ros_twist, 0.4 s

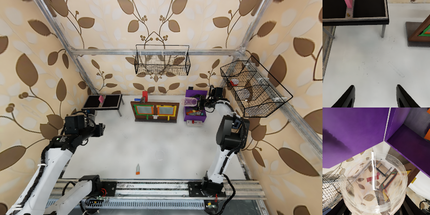R 513 -268 164, 48 76 -44, -72 6 -69, 64. L 288 318 199, 70 0 -72, -1 -100 0, 59. Camera -55 -54 801, 63 0 -78, 0 -100 0

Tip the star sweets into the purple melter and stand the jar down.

right_twist: {linear: {x: 0.001, y: 0.000, z: 0.003}, angular: {x: -0.34, y: -0.56, z: 0.31}}
right_gripper: {position: 0.059}
left_twist: {linear: {x: 0.000, y: 0.000, z: 0.000}, angular: {x: 0.00, y: 0.00, z: 0.00}}
left_gripper: {position: 0.060}
